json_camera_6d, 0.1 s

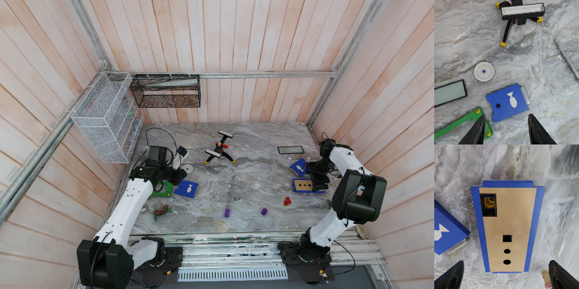R 457 179 884, -2 64 77, -2 77 -64, 91. L -160 123 806, 35 11 93, 83 43 -36, 47. Camera 880, 0 -63 -78
{"right": {"position": [0.457, 0.179, 0.884], "rotation": [1.000, 0.026, -0.001, -0.020, 0.767, -0.642], "gripper": 0.091}, "left": {"position": [-0.160, 0.123, 0.806], "rotation": [0.441, -0.896, -0.059, 0.829, 0.431, -0.357], "gripper": 0.047}}

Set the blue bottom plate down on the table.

{"right": {"position": [0.461, 0.183, 0.887], "rotation": [1.000, 0.025, -0.012, -0.027, 0.778, -0.628], "gripper": 0.092}, "left": {"position": [-0.160, 0.123, 0.806], "rotation": [0.442, -0.895, -0.061, 0.828, 0.433, -0.357], "gripper": 0.047}}
